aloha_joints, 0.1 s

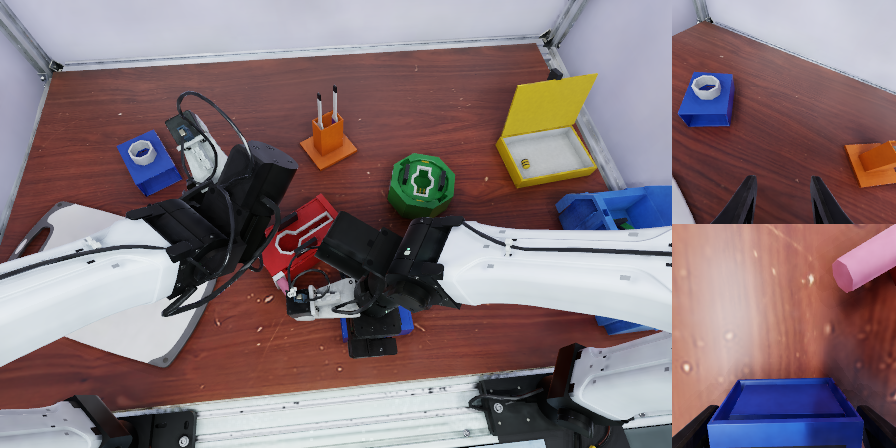R joints 56 92 50 -35 -8 -34, 147 -31 25, 0 26 -96, 100 2 1, 93. L joints -45 86 50 -10 -49 -52, 349 140 144, 85 22 -48, 35 -92 19, 40. Camera 10 11 617, 44 -5 -90, -9 -100 0
[-0.778, 1.508, 0.867, -0.178, -0.864, -0.903, 0.42, 0.984, 1.606, 0.876, -0.611, -0.136, -0.586, 0.97]

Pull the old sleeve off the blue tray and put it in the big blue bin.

[-0.778, 1.508, 0.867, -0.178, -0.865, -0.903, 0.42, 0.983, 1.614, 0.869, -0.613, -0.138, -0.589, 0.98]
